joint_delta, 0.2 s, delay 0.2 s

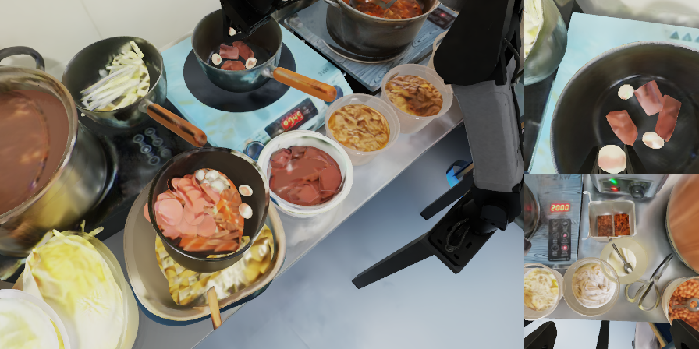R joints -13 75 98 -85 -6 -12, 267 -270 314, 46 2 -89, 1 -100 -1, 92. L joints 13 129 130 -61 -10 2, 533 382 184, 44 28 -85, 26 -95 -18, 20. Camera 111 665 591, 34 -29 -89, -64 -76 0

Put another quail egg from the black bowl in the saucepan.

R500500500500500500501 L512552496552503508497
